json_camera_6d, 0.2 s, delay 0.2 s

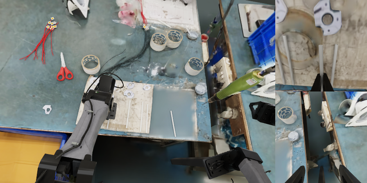R 468 60 628, 6 -29 96, 97 25 2, 60. L -146 94 719, -14 27 95, 99 13 11, 5. Camera 755, 12 -38 -92
{"right": {"position": [0.468, 0.060, 0.628], "rotation": [0.243, -0.925, -0.292, 0.968, 0.249, 0.018], "gripper": 0.060}, "left": {"position": [-0.146, 0.094, 0.719], "rotation": [0.098, -0.953, 0.286, 0.985, 0.134, 0.107], "gripper": 0.005}}

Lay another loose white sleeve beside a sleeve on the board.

{"right": {"position": [0.468, 0.060, 0.628], "rotation": [0.244, -0.925, -0.291, 0.968, 0.250, 0.017], "gripper": 0.060}, "left": {"position": [-0.152, 0.103, 0.737], "rotation": [0.129, -0.937, 0.326, 0.980, 0.170, 0.100], "gripper": 0.002}}
